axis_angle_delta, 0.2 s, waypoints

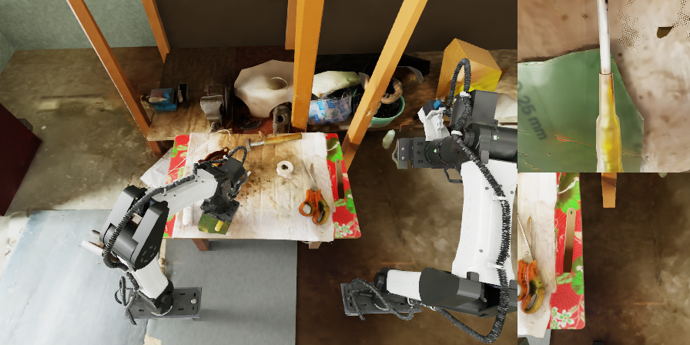R 277 -355 322, 50 0 -87, -2 -100 -1, 94. L 245 147 41, -3 2 -100, -43 -90 -1, 15. Camera -114 24 916, 51 0 -86, -2 -100 -2

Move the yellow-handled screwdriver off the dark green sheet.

right position: 0.0 0.0 0.0
left position: 0.3 -0.2 1.4; rotation: -0.50 -0.86 -0.01 1.4; gripper: 0.9
